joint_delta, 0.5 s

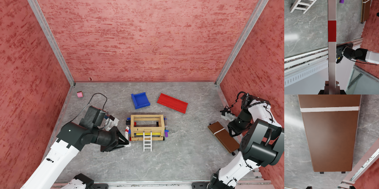R joints -30 103 80 -73 6 -53, 255 -474 107, -15 -5 -99, 40 -92 -1, 40. L joints -26 58 63 -66 40 -48, 148 113 254, 5 -74 -67, 17 -65 74, 15. Camera -101 51 885, 63 -2 -77, -1 -100 1

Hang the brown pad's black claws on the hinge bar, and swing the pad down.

R500503469534503495542 L500500500500500500485
